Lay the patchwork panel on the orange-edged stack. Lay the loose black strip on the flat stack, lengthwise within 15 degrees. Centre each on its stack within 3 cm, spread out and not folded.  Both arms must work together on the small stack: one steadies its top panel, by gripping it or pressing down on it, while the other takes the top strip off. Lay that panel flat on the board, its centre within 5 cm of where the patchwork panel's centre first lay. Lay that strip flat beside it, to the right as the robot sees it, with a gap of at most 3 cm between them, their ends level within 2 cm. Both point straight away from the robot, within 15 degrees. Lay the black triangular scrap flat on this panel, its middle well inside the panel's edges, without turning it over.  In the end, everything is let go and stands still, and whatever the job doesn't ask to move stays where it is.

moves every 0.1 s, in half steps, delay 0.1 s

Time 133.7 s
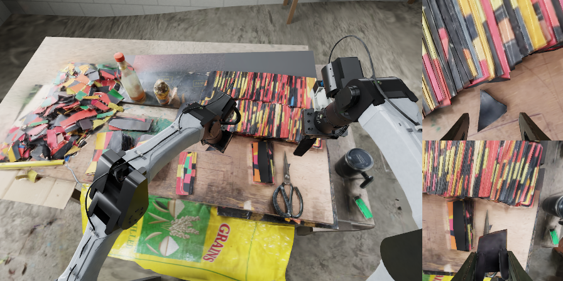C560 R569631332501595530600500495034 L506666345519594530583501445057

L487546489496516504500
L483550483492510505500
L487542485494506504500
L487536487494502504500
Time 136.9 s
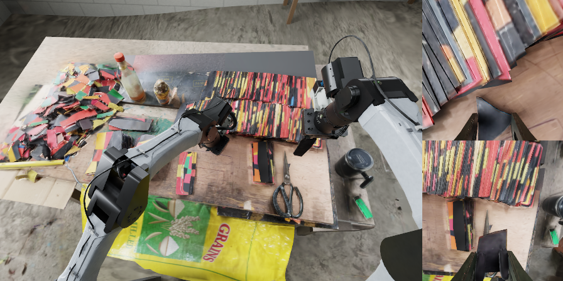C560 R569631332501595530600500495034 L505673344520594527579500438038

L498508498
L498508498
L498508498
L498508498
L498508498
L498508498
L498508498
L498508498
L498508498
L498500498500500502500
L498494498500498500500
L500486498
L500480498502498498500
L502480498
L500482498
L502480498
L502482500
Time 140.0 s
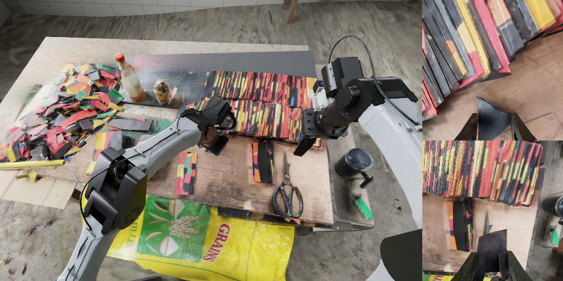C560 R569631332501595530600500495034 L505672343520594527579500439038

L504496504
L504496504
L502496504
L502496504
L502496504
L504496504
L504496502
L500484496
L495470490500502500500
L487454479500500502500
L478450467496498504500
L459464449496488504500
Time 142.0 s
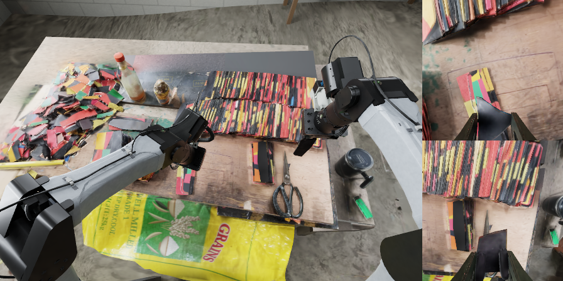C560 R569631332501595530600500495034 L484657323513593534595498469038

L465562476493484510500
L477548484495490508500
L483538487495494508500
L483532487493496510500
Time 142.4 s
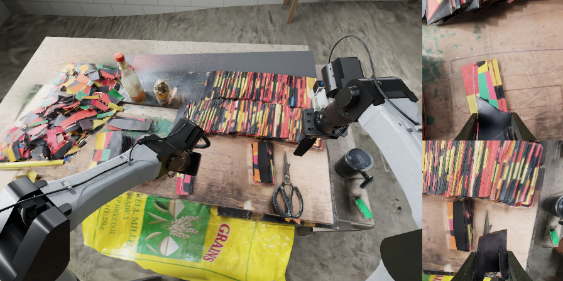C560 R569631332501595530600500495034 L482662321511593534597498475038

L485530487493498510500
L485530487493498508500
L485530487493498508500
L487528487493498508500
L490522493496498506500
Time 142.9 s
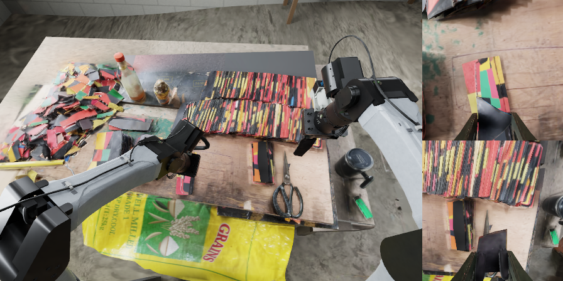C560 R569631332501595530600500495034 L481663321510594534597499476038

L492518493496500506500
L494518494496500504500
L496516494
L498512496
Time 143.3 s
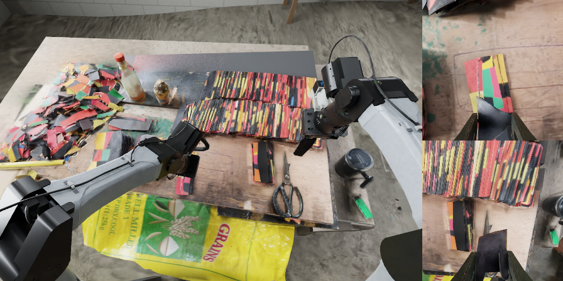C560 R569631332501595530600500495034 L480664320508594533597500476038

L500506498
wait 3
L502508502
L502516502
L502524502
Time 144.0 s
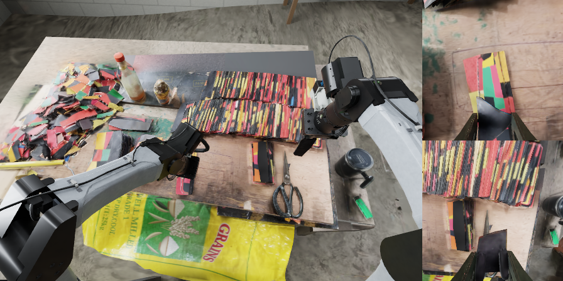C560 R569631332501595530600500495034 L480666320507594532597501476038

L500526504
L502524504
L502520504
L502512504
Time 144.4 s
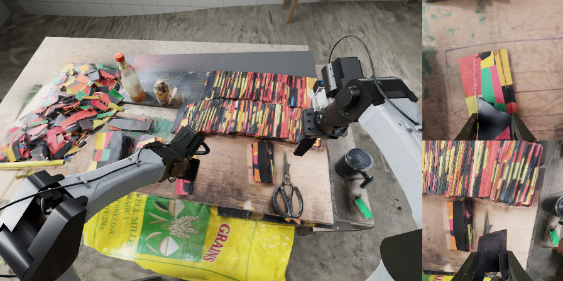C560 R569631332501595530600500495034 L480670320507595532597501476038

L502506504
L502500504502502500516
L502496504502502500516
L502494504502502498509
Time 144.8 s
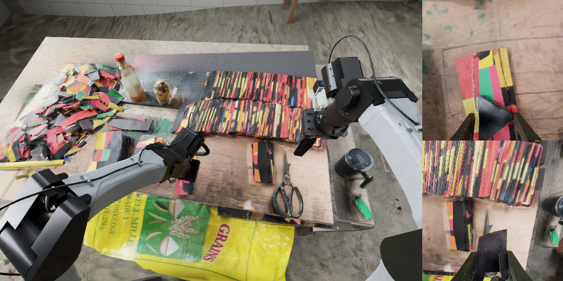C560 R569631332501595530600500495034 L480671320507595531597501476053

L502494504
L502494504
L502494504
L502494504
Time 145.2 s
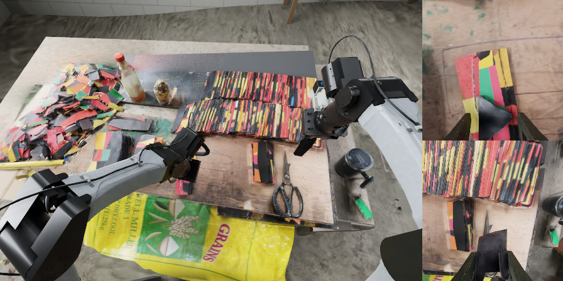C560 R569631332501595530600500495034 L480671320507595531597501476053

L502494504
L502494502
L502494502
L502494502
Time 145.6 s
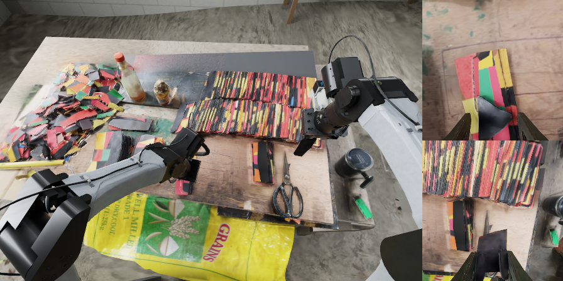C560 R569631332501595530600500495034 L480671320507595532597501476053

L502494502
L502494500
L502494500
L502494500
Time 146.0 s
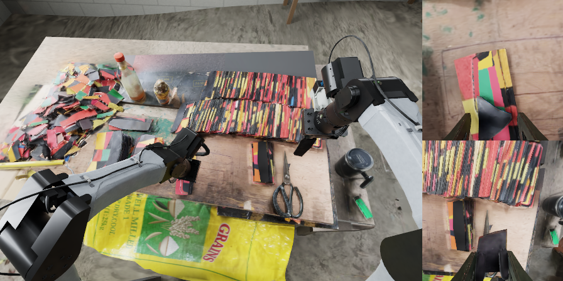C560 R569631332501595530600500495034 L480671320507595532597501475053

L502494500
L502494500
L502494500
L502494500
L502494500
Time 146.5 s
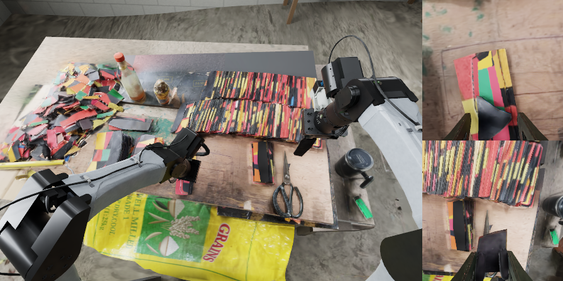C560 R569631332501595530600500494034 L480671320507595532597501475053

L502496500
hold
hold
hold
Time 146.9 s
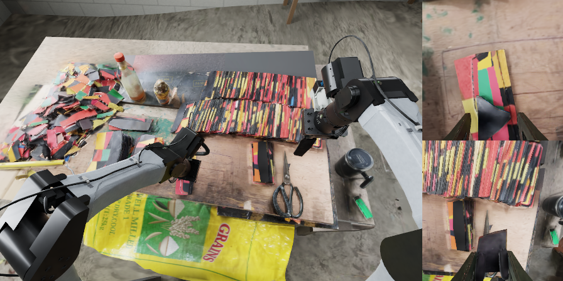C560 R569631332501595530600500494034 L480671320508594532597500475053

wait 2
L500490502502498500500
L502482504504498498500
L503462508508500495500
L505448510510498493500
R485502491 L496428502508498495500
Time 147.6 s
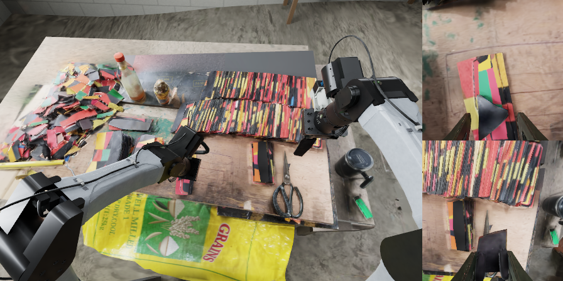C560 R569631332501595530600500494034 L481666321510593536597499475053

R467506482498500500500 L486416493
R436510464 L457404485502490500527
R407510448496502500500 L437394484504482500527
R394502439496502500500 L409392486506476498512
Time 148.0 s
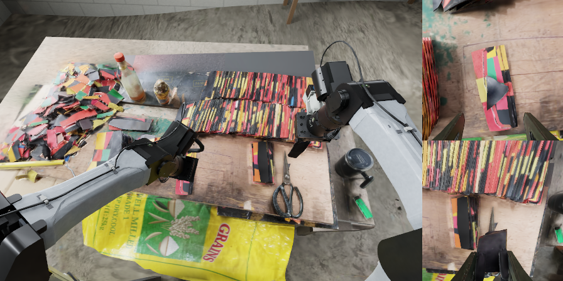C560 R560635329500597526600501496034 L474653315508594533597500477080

R398490439500506500500 L391402485508470501500
R404490438502510498500 L381414480508474503500
R406496434500510498500 L375426474506478504500
R406498434500510498500 L373432474506486504500
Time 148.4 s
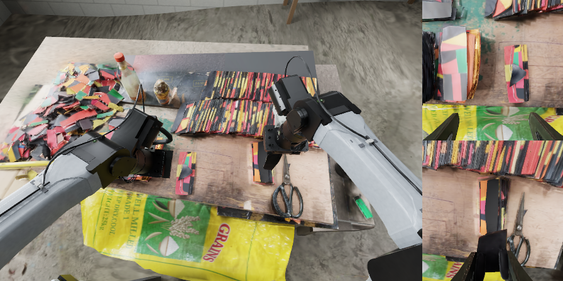C560 R540636320499597524600501498034 L456636311505592539600498491080

R408498434498512498500 L375430476506494504500
R410500436498512498500 L389436475506502504500
R408504442500512498500 L403440478506506504500
R405510450502512498500 L433452488504510502500
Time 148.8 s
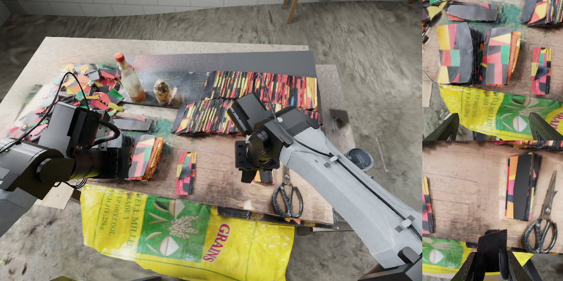C560 R522637309499598522600501498034 L435624306501590543600500498080

R405518454500512496500 L454458497504510502500
R411526454500510496500 L480470507504510500500
R416530459502510496500 L493480508504508500500
R424528461504510498500 L499484508502506500500
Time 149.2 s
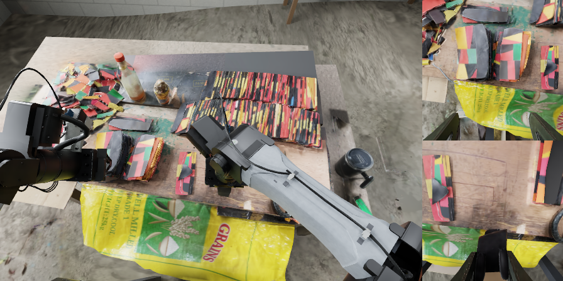C560 R505641300500598520600500497034 L429621304501590544600501495080

R426528465504510498500 L499486508
R441522476506508498500 L499486508
R455518485506508498500 L499488510
R476508496506506498500 L499492508
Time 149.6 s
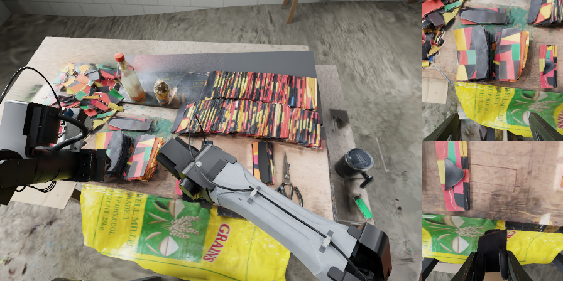C560 R495646293501598519600500496034 L429619305502589545600501494080

R490502505506506498500 L500500506
R495498510506504498500 L500504504
R497498510506502498500 L500504504
R499500508506502498500
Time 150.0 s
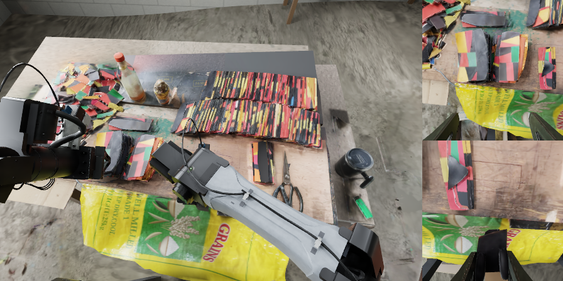C560 R493646293501598520600500494034 L429619305502589545600501494080

R499500508506502496500
R500500506
hold
hold
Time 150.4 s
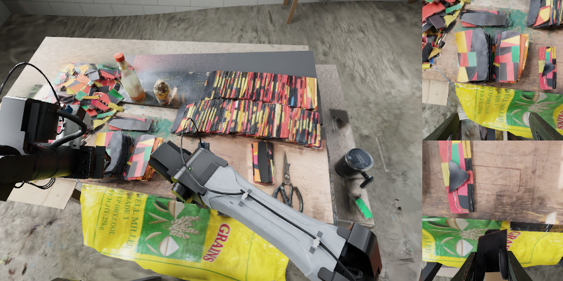C560 R493646294502598522600499493034 L429619305502590544600501494080

hold
hold
hold
hold
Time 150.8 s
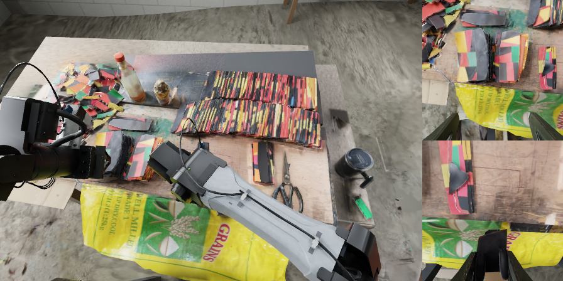C560 R493646294503597523600499493034 L429619305502590544600501494080

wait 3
R499510522498502500500
R497518544498504500500
R499532572498506500500
R508542593498508500500
R513546603
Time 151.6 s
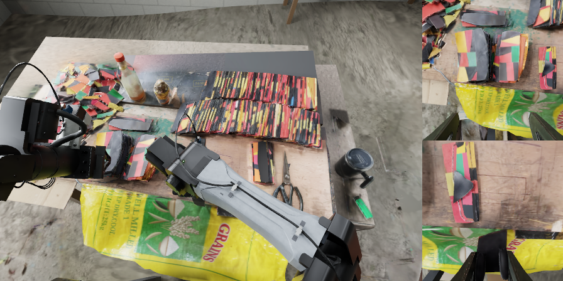C560 R491650303503597523599499489034 L429619305502590544600501494080

R514550601
R512552597
R512556593496494500500
R513560585498494502500
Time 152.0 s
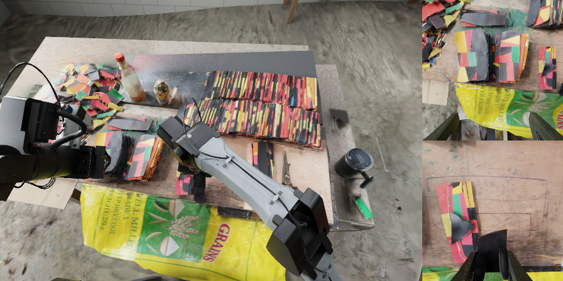C560 R492658320504597523599499486034 L429619305502590544600501494080

R511566579500494504500
R508554559502494506500
R503546542502492506500
R504528524500494504500
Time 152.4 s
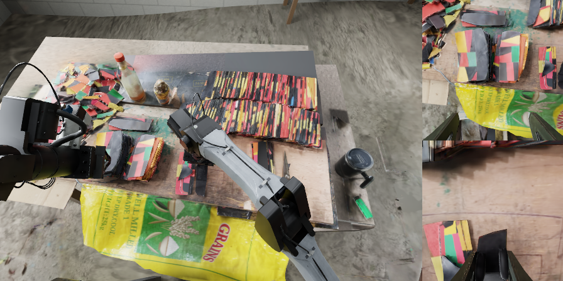C560 R493668331502597526599501487034 L429619305502590544600501494080

R507522514496494502500
R509520509496496500500
R509514509
R508508507
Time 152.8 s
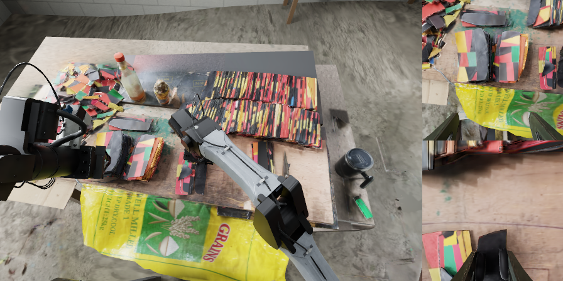C560 R492670331502597525599501488034 L429619305502590544600501494080

R508506507
R509504509498498502515
R509502509498498502515
R508502507498498502509
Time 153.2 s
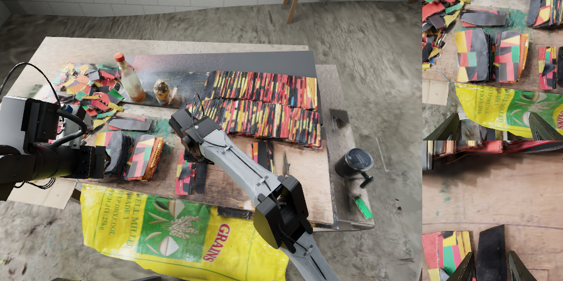C560 R493670332502597525599501488048 L429619305502590544600501494080

R504500504
R502500504
R502500504
R504502502
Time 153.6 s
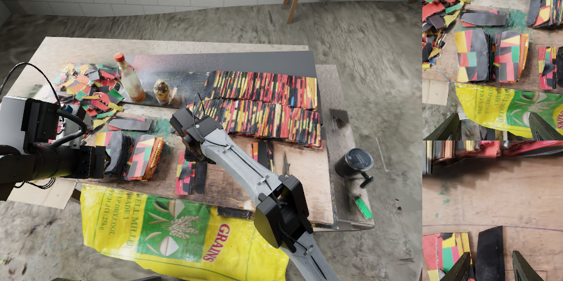C560 R493669332502597526599501488048 L429619305502590544600501494080

R506504500
R506504500
R504504500
R502504498
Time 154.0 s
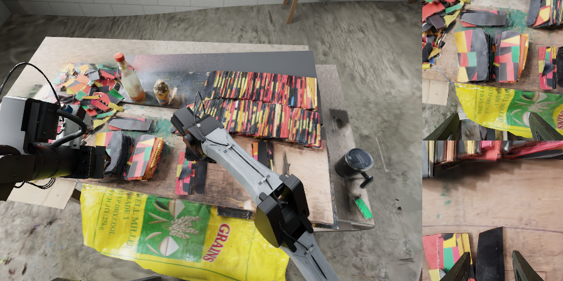C560 R493669333501597525599502489048 L429619305502590544600501494080

R500504498
R502504498
hold
R502504498
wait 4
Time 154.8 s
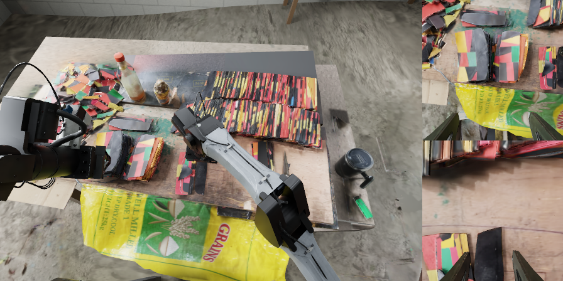C560 R493670332501597524599502489048 L429619305502590544600501494080

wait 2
R498488502
R498480504504500502500
R493458508508500507500
R491438509509500509500
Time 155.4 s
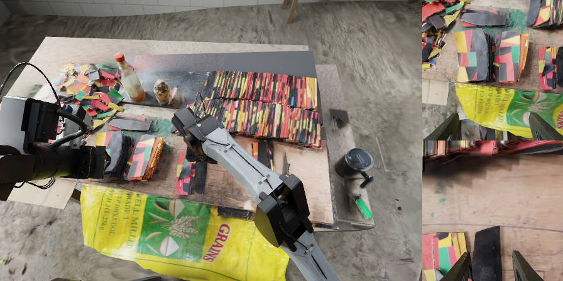C560 R494670332501597524599502489048 L429619305502590544600501494080

R504404502511500509531
R512368499513500511531
R547346487513498509515
R578342477514498507500
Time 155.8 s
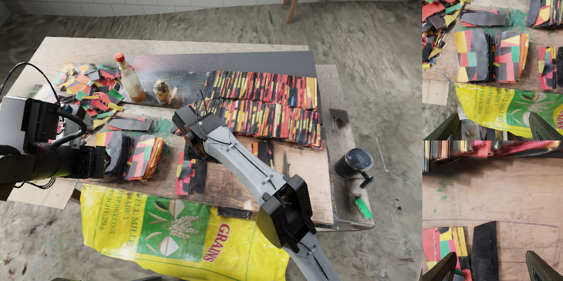C560 R497662330501597524599501489079 L429619305502590544600501494080

R606360469512496505500
R619380464512496503500
R623396458512494501500
R621402454512492499500
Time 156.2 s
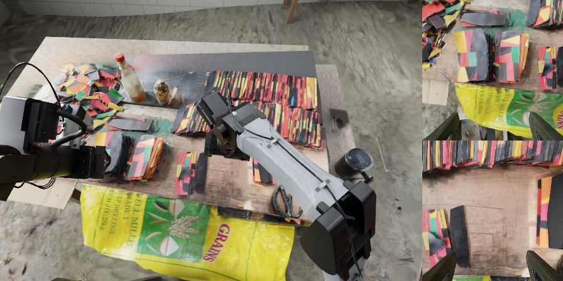C560 R517646324502596526599501488079 L429619305502590544600501494080

R619402454512490499500
R619402456512490499500
R611410459512490499500
R603418459510490499500
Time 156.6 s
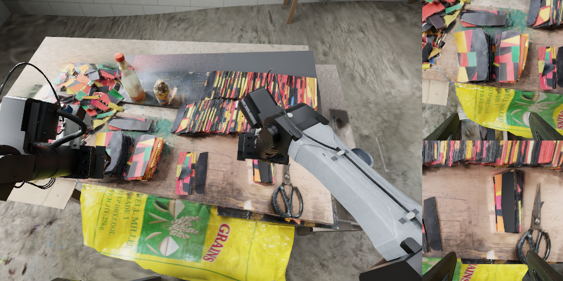C560 R538634317503595530599500490079 L429619305502590544600501494080

R576436465508490501500
R554448471506490500500
R525464480504490500500
R509474485504492502500
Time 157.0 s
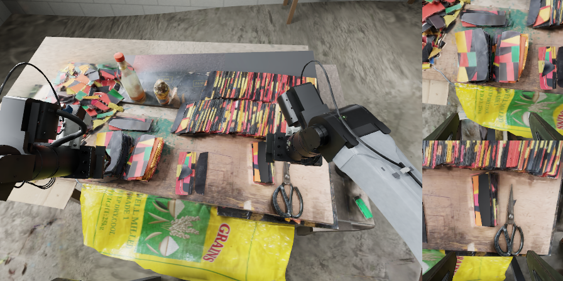C560 R549628314503595532600499492079 L429619305502590544600501494080

R501478488504494502500
R501476490506496502500
R501474492506498502500
R501474492506500504500
